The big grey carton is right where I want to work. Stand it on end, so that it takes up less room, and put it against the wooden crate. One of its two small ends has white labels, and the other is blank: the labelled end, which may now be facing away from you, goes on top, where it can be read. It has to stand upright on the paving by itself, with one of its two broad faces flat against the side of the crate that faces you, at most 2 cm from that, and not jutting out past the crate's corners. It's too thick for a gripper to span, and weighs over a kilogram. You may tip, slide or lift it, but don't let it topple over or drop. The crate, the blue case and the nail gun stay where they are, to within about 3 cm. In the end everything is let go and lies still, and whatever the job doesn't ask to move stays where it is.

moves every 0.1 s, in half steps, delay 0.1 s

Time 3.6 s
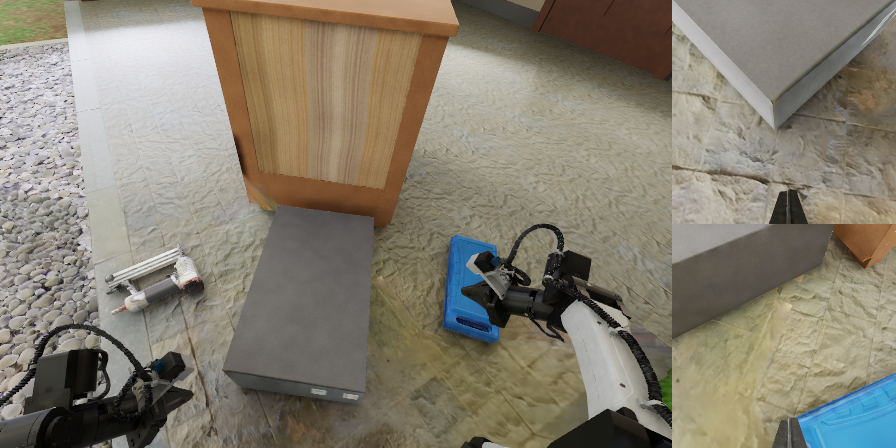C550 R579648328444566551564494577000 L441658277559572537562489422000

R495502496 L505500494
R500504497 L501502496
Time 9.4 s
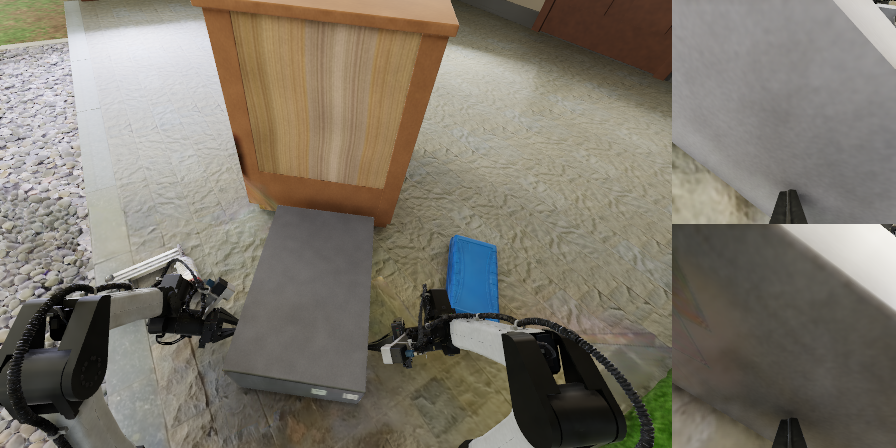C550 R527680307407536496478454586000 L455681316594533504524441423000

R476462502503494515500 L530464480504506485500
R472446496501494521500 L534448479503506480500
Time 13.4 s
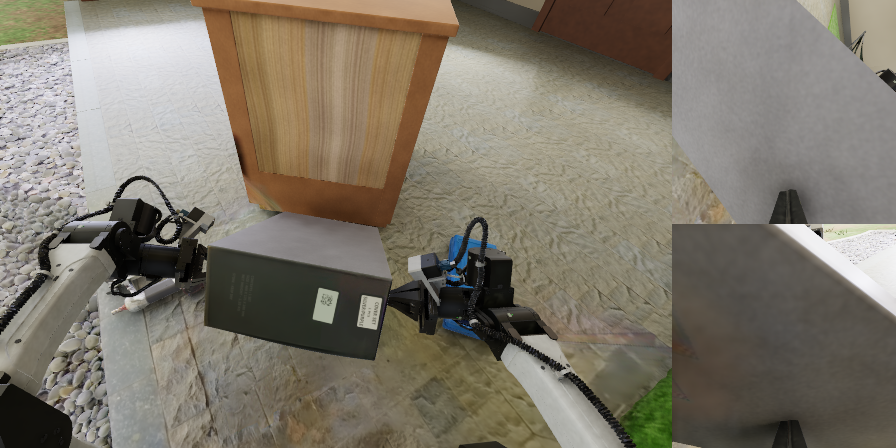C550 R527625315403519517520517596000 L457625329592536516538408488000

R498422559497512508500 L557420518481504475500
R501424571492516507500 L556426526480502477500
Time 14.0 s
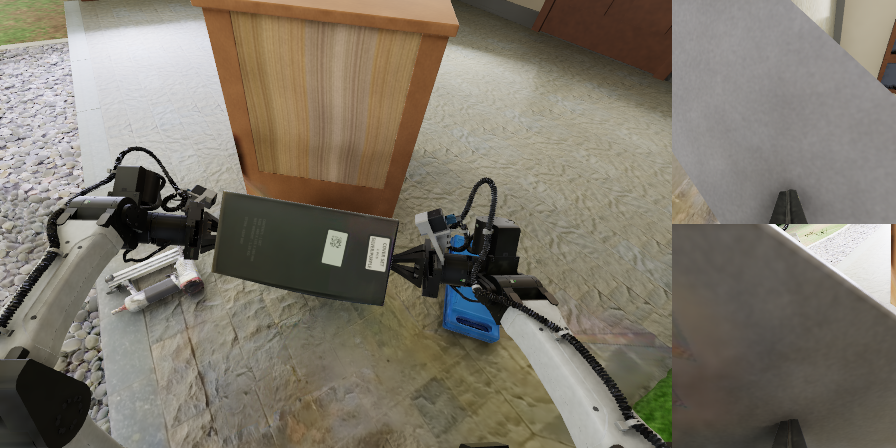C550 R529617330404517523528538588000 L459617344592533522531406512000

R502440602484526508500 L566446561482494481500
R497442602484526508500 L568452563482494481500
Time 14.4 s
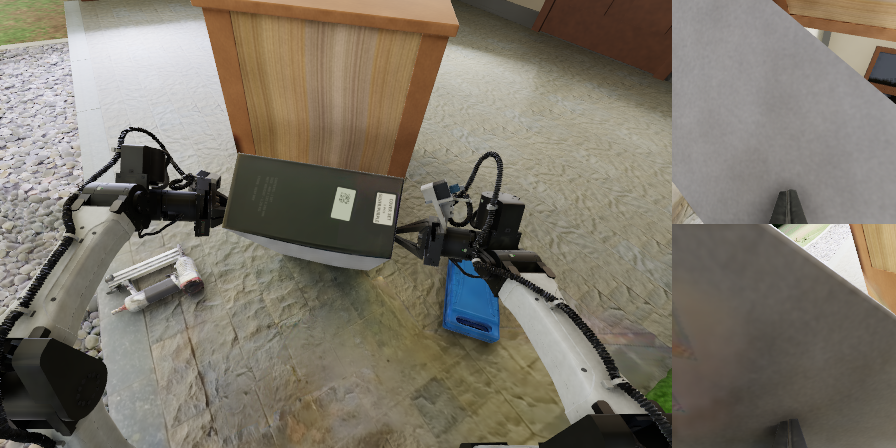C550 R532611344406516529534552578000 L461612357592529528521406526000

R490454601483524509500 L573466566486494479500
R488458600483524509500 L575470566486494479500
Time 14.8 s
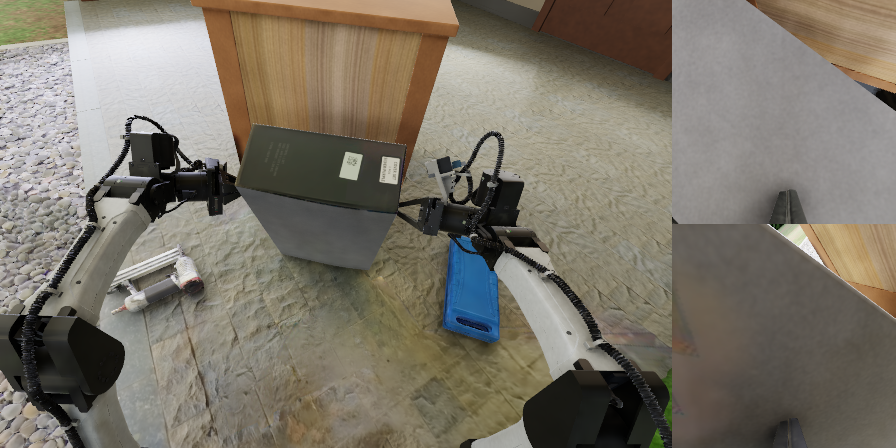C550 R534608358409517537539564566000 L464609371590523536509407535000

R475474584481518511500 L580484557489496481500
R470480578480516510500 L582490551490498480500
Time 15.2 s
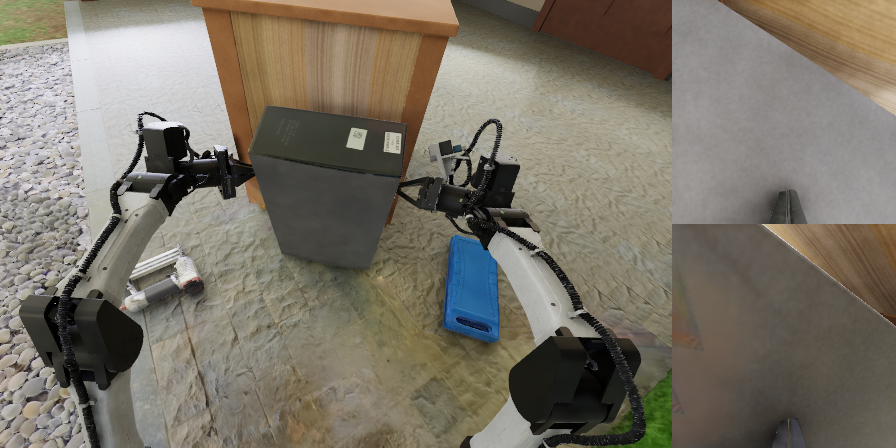C550 R537608371413518545543573554000 L466608383588518544498409541000

R459486537489504507500 L579496516495506486500
R456484534491500508500 L577498512499508489500
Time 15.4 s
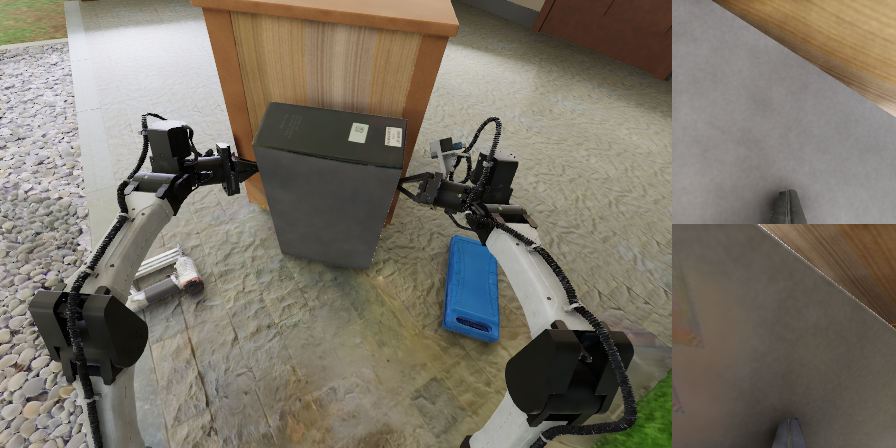C550 R537608374414518548543575550000 L466608386587516546494410543000

R454486527492500507500 L579498506500510490500
R453486519494498508500 L578498500499512492500
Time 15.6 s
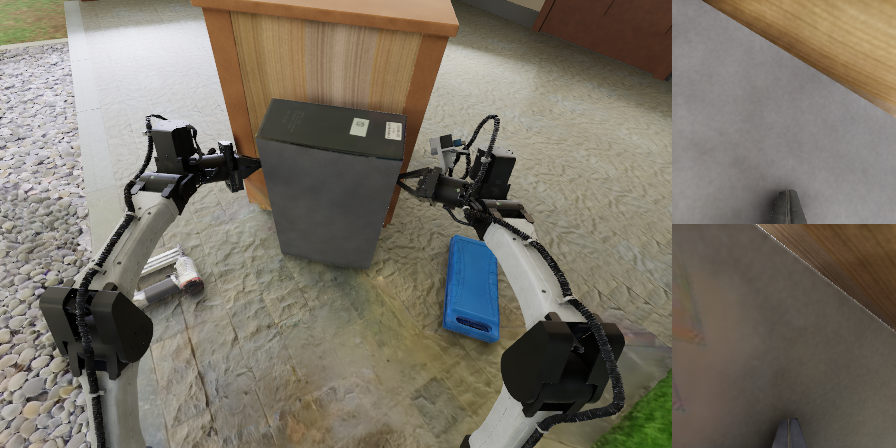C550 R538608377415518550544577546000 L467609389586515549491410543000

R449488516495496506500 L579500496499514492500
R449486511496494505500 L579500490501514493500
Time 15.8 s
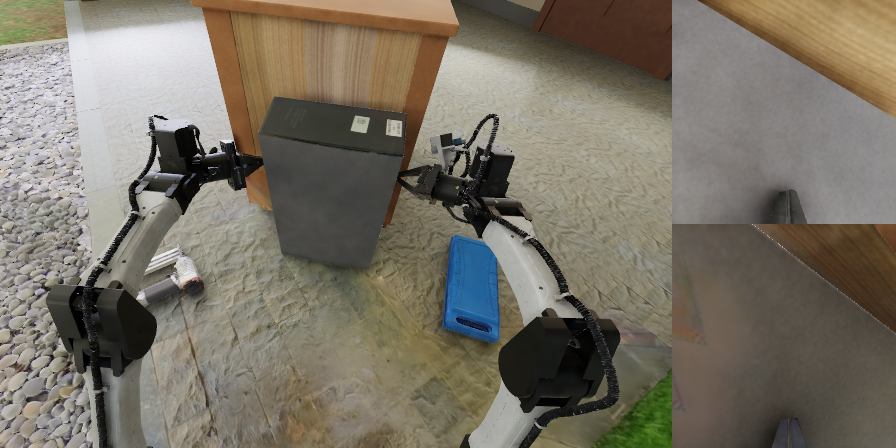C550 R538608379416519552544579543000 L467609391586514550489411544000

R448486508498492506500 L577500489502514494500
R449488506499494504500 L575502488504514495500
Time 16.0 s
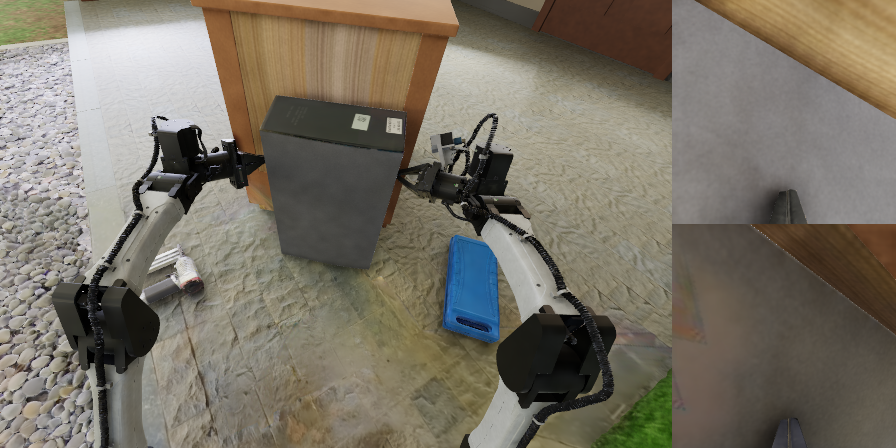C550 R539609381417519552544579542000 L467609392585513551487412545000

R449488506499494504500 L575502488504516495500
R448488508499494504500 L575504488504514495500
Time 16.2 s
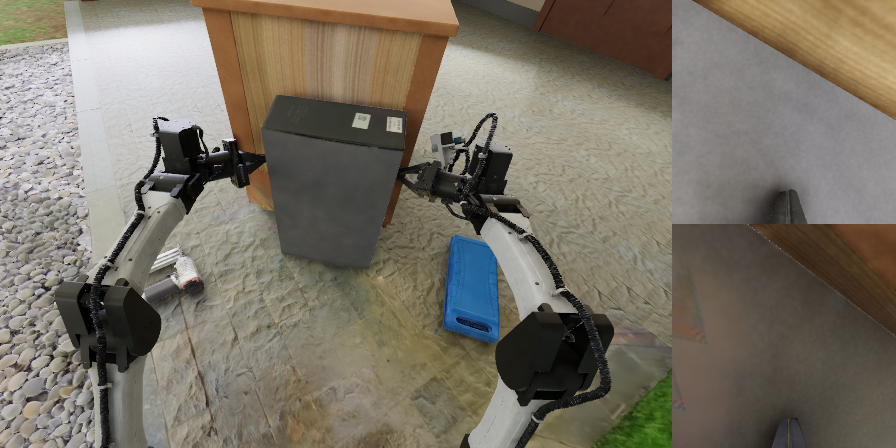C550 R539609382417519553544580540000 L468609393585512552485412545000

R448488505502492504500 L574504486504514498500
R448488502502492504500 L573504484504514498500
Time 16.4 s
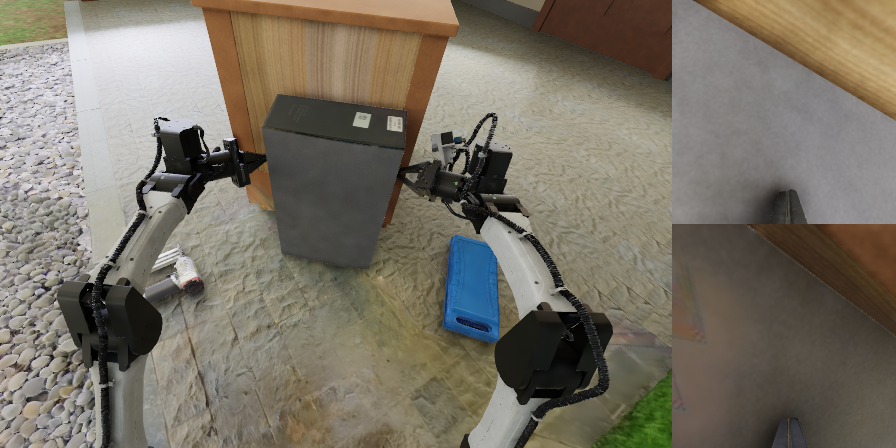C550 R539609382418519553544581539000 L468609393585512552485412545000

R447488500503492502500 L572504482506516499500
R446488498503492502500 L570504481506516499500
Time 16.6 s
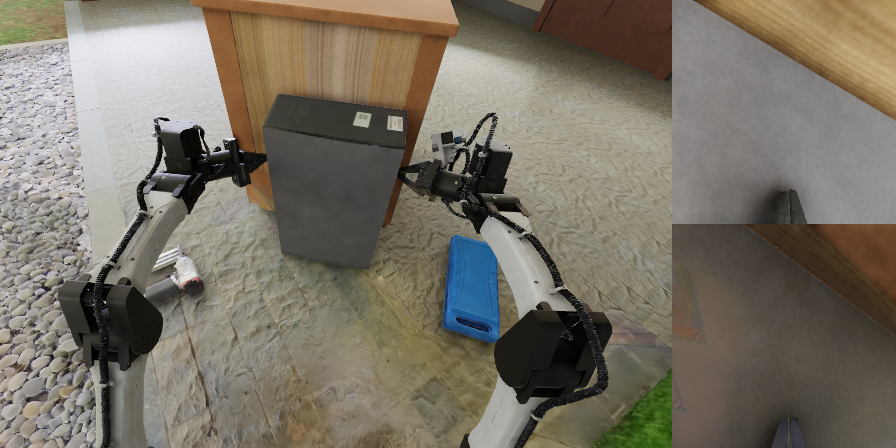C550 R539609382418519553544581539000 L468609394585512552484412545000

R446488498503490502500 L572504479506516499500
R446488498503490502500 L570504481506516499500
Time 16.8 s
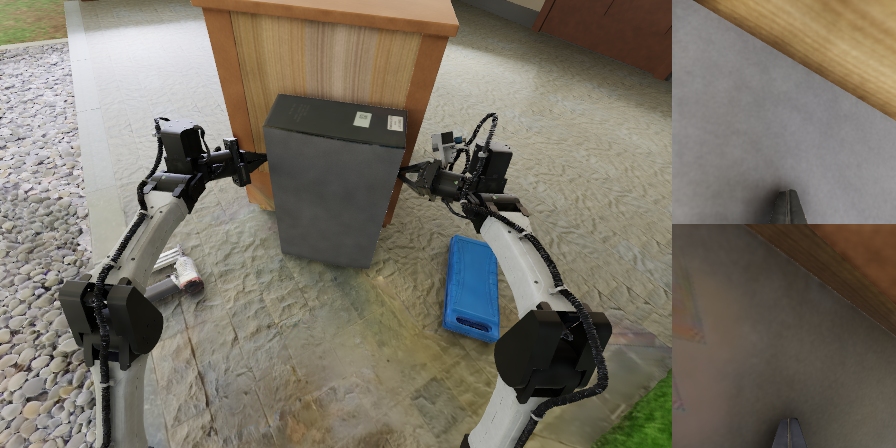C550 R539609382418519554544581539000 L468609394585512552484412545000

R446488498503490502500 L570506481506516499500
R446488498505490504500 L572504479506516499500
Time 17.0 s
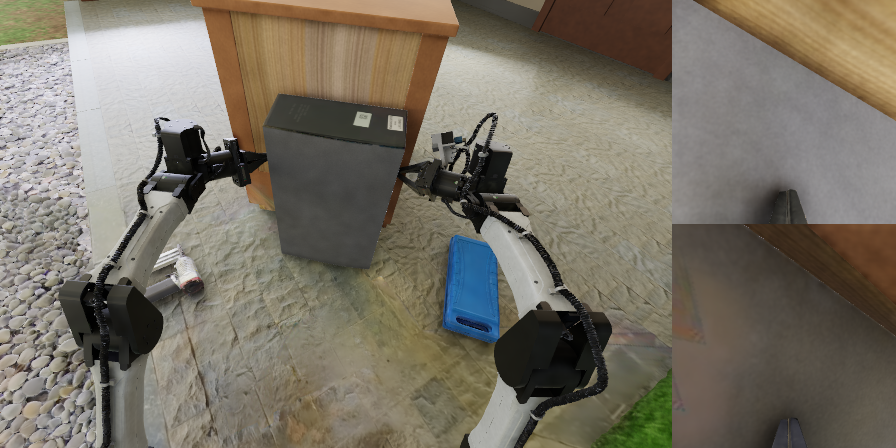C550 R539609382418519554544581538000 L468609394585512552484412545000

R456490499503492502500 L556504483504512501500
R467492500503494502500 L543504487503510500500
R476494499502496501500 L532502492503506500500
R484496501 L519502495500504500500
R490498500500498500500 L512500497500502500500
R497500500 L503500500
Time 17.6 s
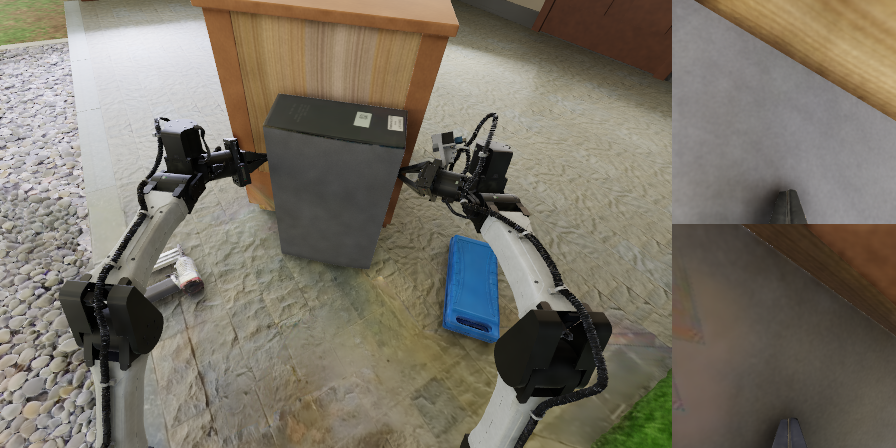C550 R540609382418520553544581538000 L468609394585512552484412546000

R508498499 L489500501
R522498497 L474500505
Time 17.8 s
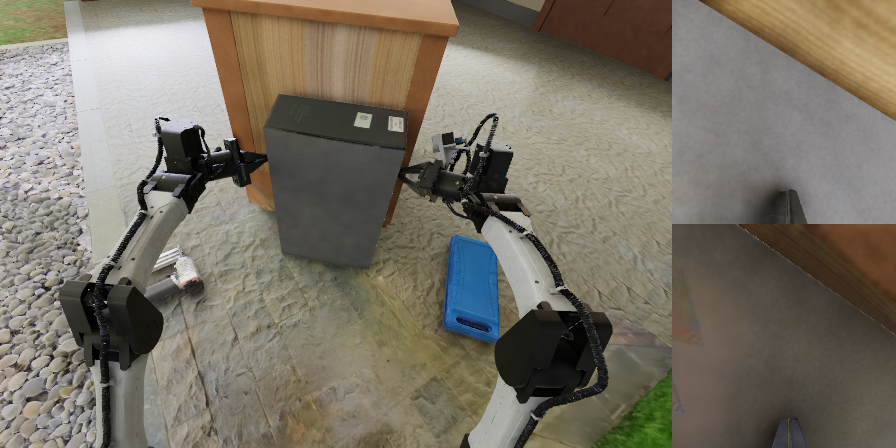C550 R540609382417520552543582537000 L468609393585512551485413547000

R541496486 L450500502
R560496475 L431498497504496501500
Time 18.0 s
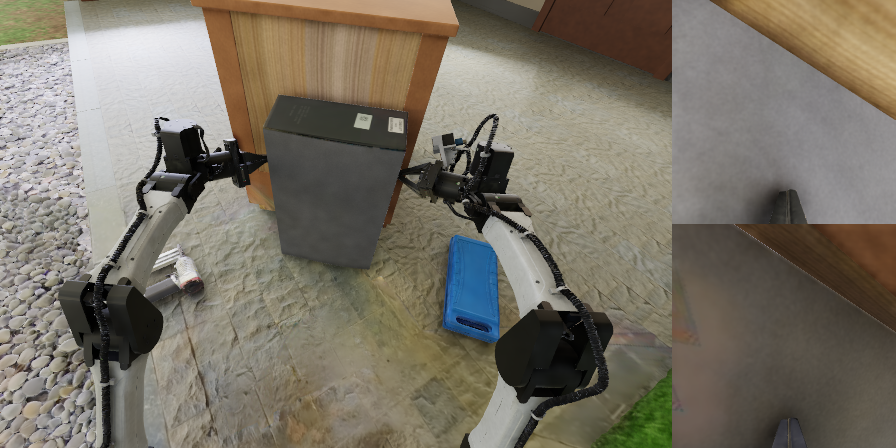C550 R540610381416520551542583537000 L468609392587512548485414548000

R570492455507504498540 L411496484506494502540
R576474438511508496540 L399494470508490503540
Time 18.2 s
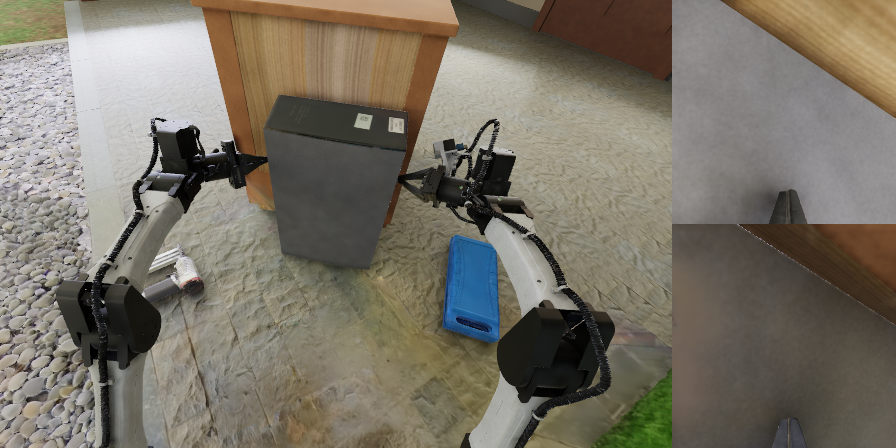C550 R545616379415522549541585533014 L463614392587514547485416553015

R557446440518506496532 L419462465518492503532
R542428436525504494540 L435424450529494505540
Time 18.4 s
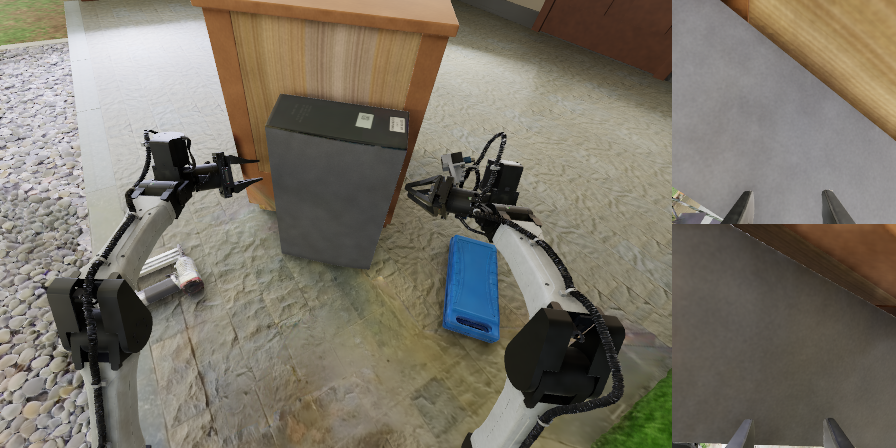C550 R550617375416523549541586530043 L456621391586517547483421559043

R531432438525502494540 L452408445535496504540
R531452440519504495533 L456420443532496504532
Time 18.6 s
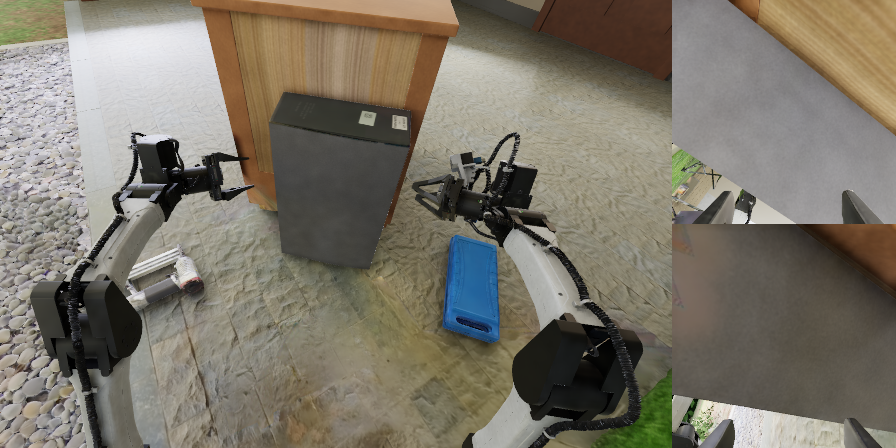C550 R551614370415521549541585533080 L453618387587516547484420558080

R532458449516506495515 L454430455531494506514
R527460465518506493507 L461440472528494506507
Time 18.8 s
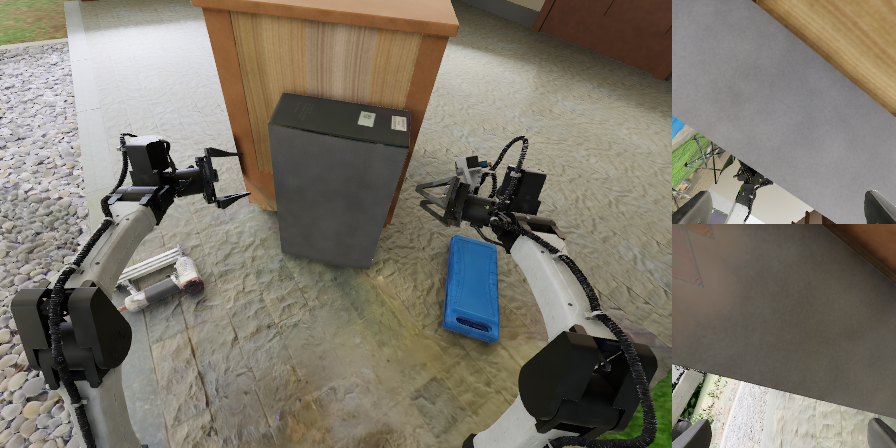C550 R553614366415521549540585534093 L451616383587515547484419556093

R522460469518506493500 L466448476528492506500
R518460471518506493500 L470452474525492507500
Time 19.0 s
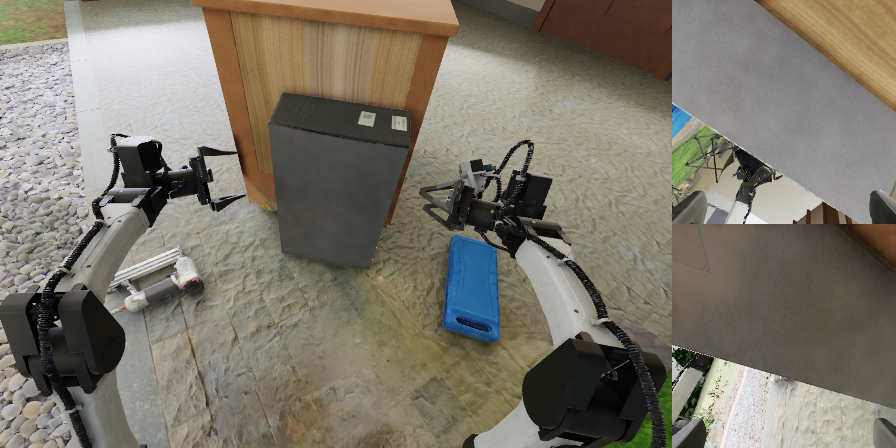C550 R553613365415520549540585534093 L450615382587514547484418556094

R519462469515506494500 L472450471525492507500
R519458472516506492500 L470442474528492506500
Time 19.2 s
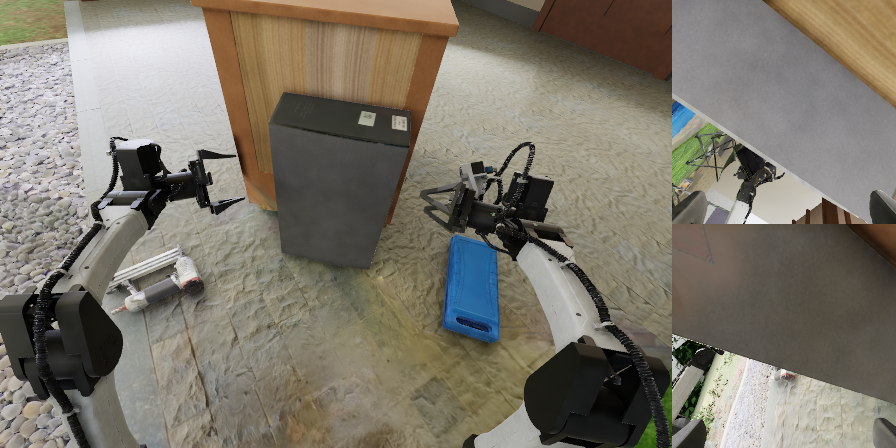C550 R553614363415520549540585534093 L449616380587515546484419557094

R519458472518508493500 L470440474528492506500
R518460471515508494500 L470444474528492506500
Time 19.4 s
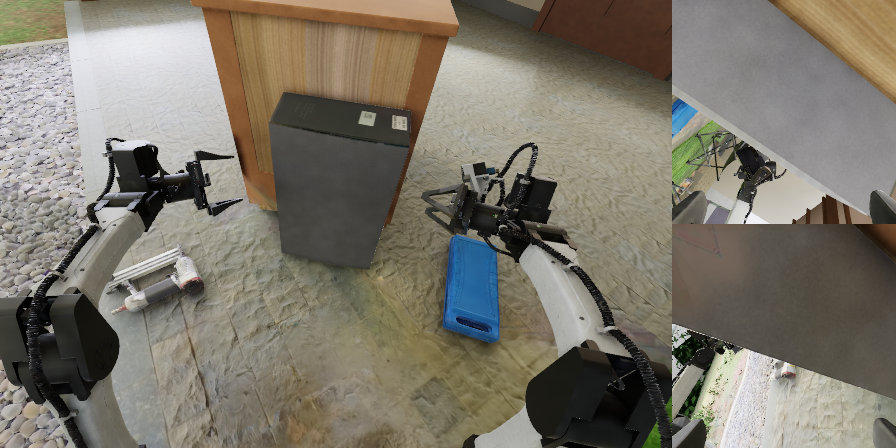C550 R554613362415520549540585534093 L449616379587514546484419556094

R518462471515508494500 L470446474525492507500
R517458481518506493500 L473448479525492507500
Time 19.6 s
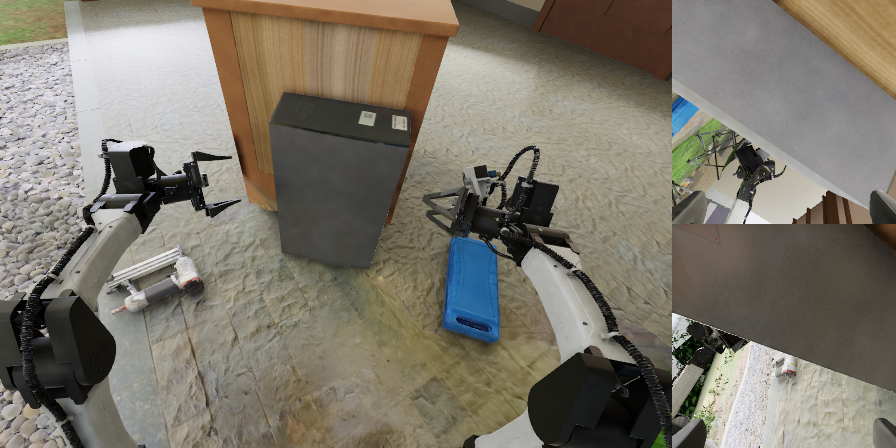C550 R554613360415521549540585534093 L448615378587514546483419556094

R517462485518506493500 L475448486525492507500
R516466489515506494500 L479452488525492507500
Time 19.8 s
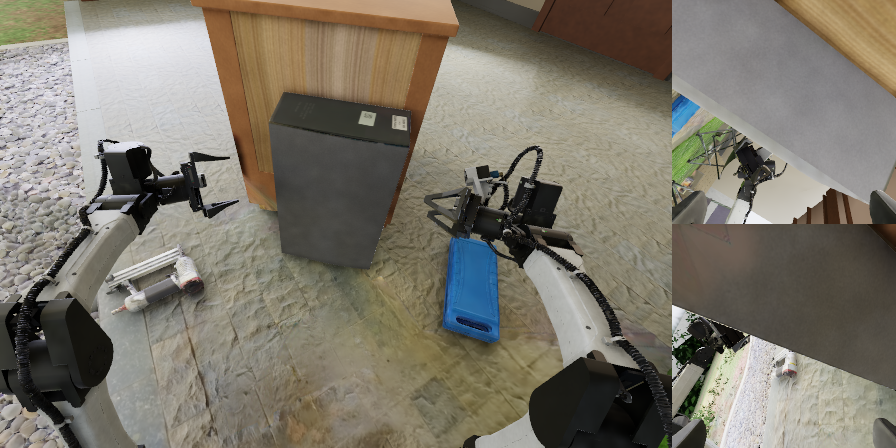C550 R554613359415520549540585535093 L447614377587514546484418555094

R515466491515508494500 L480454490525492507500
R515466491515508494500 L480454490525492507500
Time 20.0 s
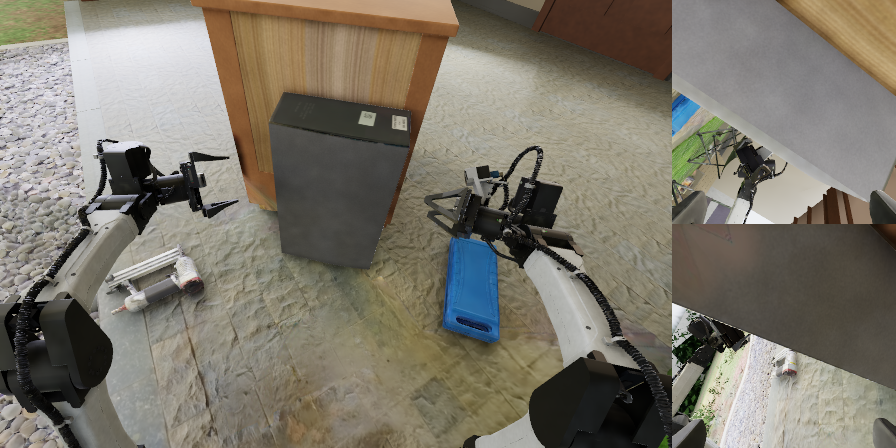C550 R554613359415520548540585535093 L447615377588514546484418555094

R516466492515508494500 L479452491525492507500
R514466495515508494500 L482454494522492507500
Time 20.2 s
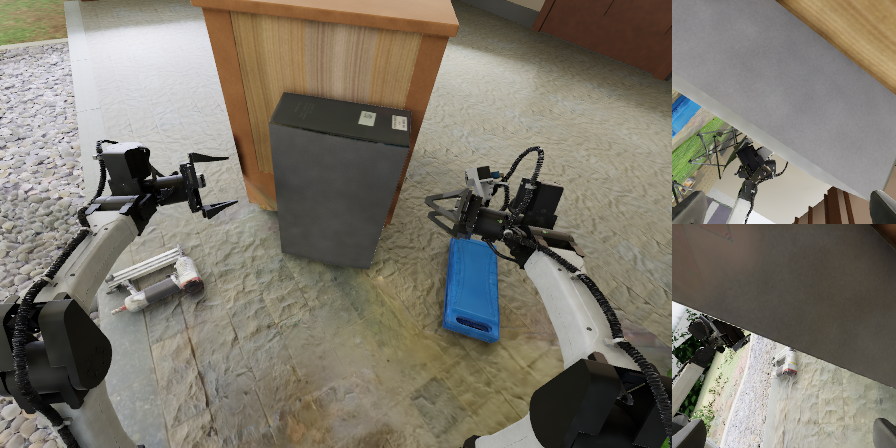C550 R555611358415520549540584536093 L446613376587513547484416553094

R510476500512506494500 L488466496516492505500
R506488505508504496500 L496488502508494503500
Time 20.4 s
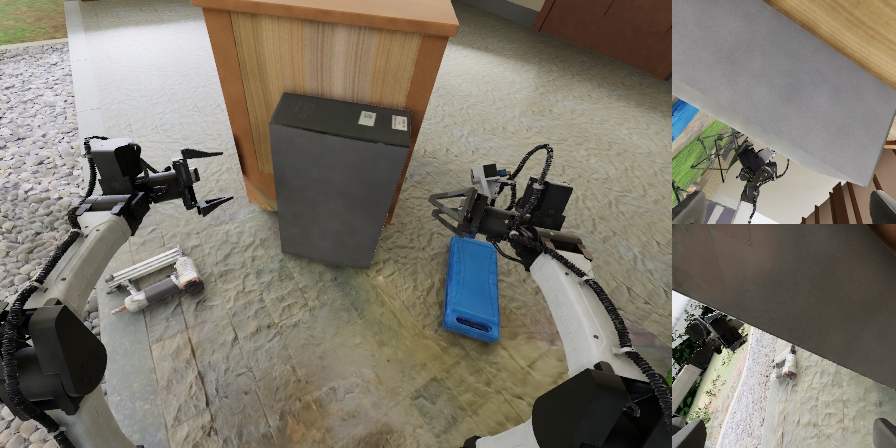C550 R556609357416519551541583538093 L445608375586511549485413546094

R505498509505504496500 L497506508
R504500508 L497514510
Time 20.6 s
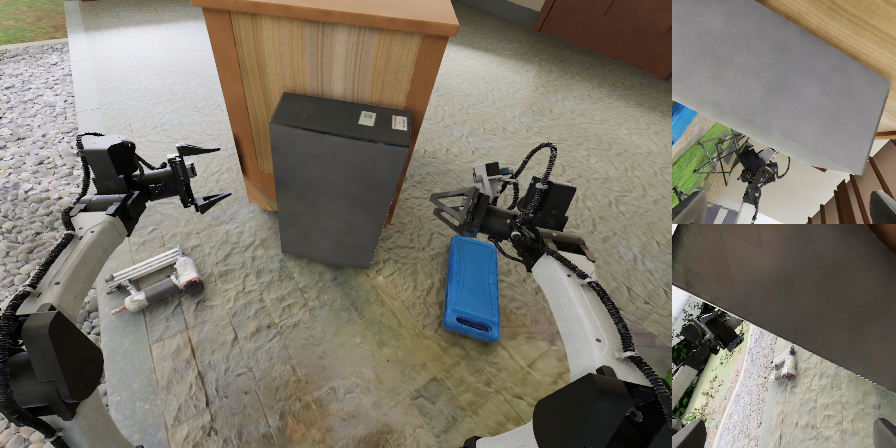C550 R556608357416519552542582539093 L445607375586510550485411544094

R502500507 L498516509
R502502504 L499514507
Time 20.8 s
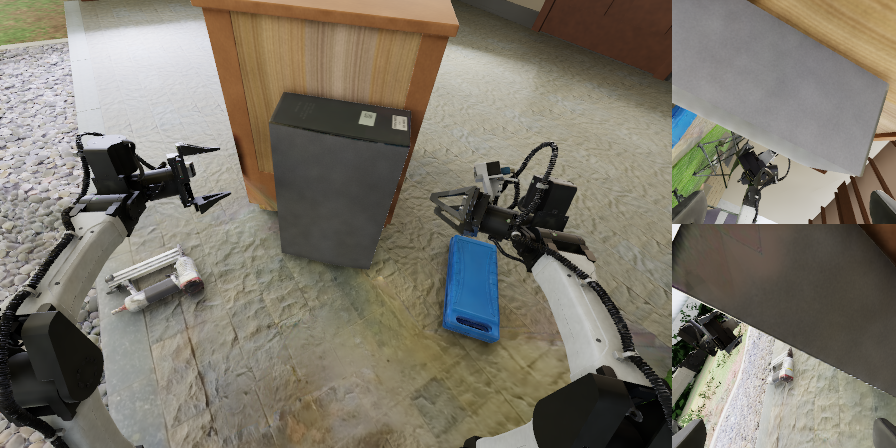C550 R556608358417519553543581539093 L445607375585510551485411544094

L501514506
L501514506
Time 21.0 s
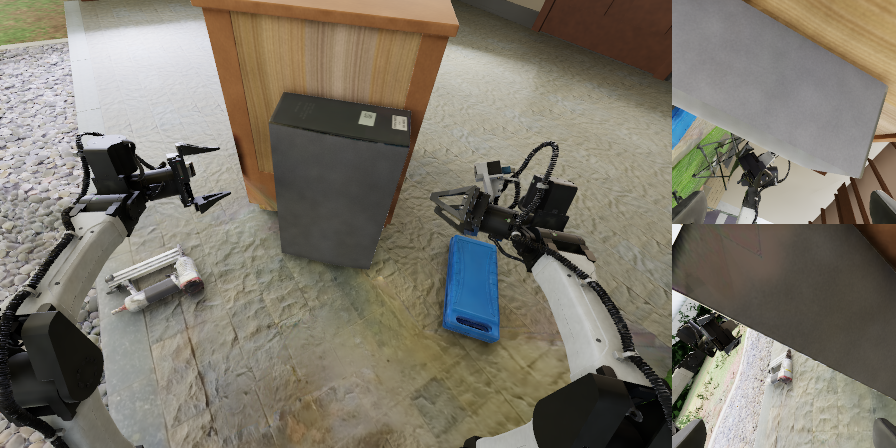C550 R556608358417519553544581539093 L445607375585511551485411544094

L502514504
L502514504
L502512504
L502512504
L502512504
L500512503
L500510503
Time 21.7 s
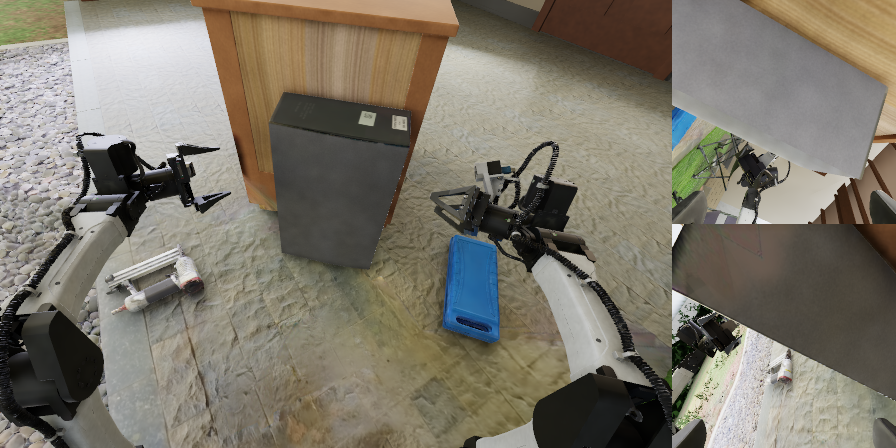C550 R556608358417519553544581540093 L444608376585511551485412544094

L502506501
hold
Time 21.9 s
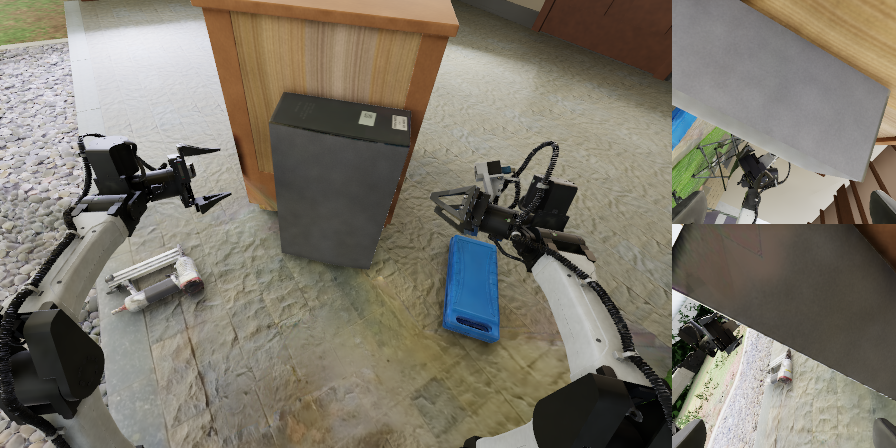C550 R556608358417519553544581540093 L444608376585511551484412545094

hold
hold
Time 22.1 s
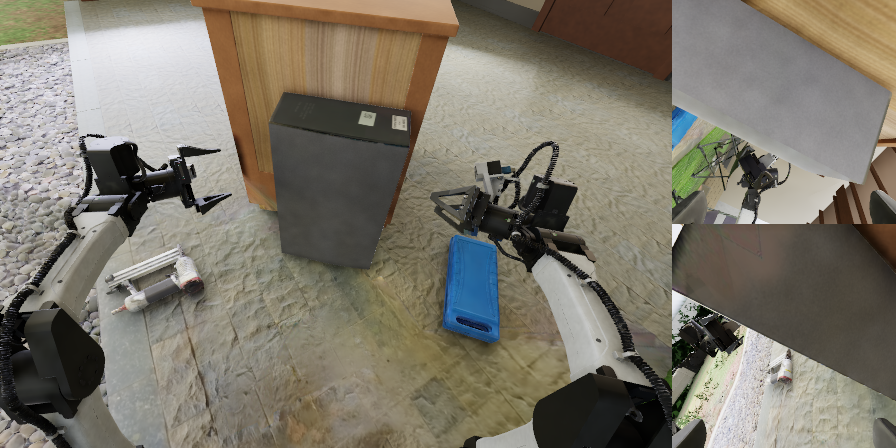C550 R556608358417519553544581540093 L444609376585511551484412546094

hold
hold
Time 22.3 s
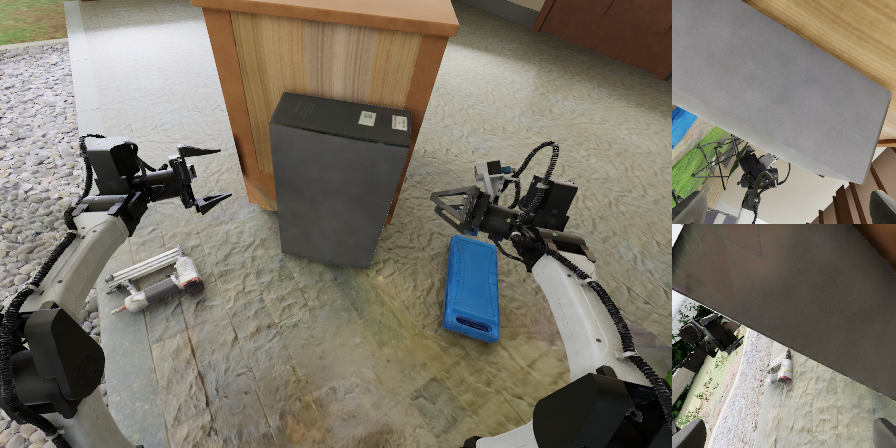C550 R556608358417519553544581540093 L444609376585512551484412546094

hold
hold
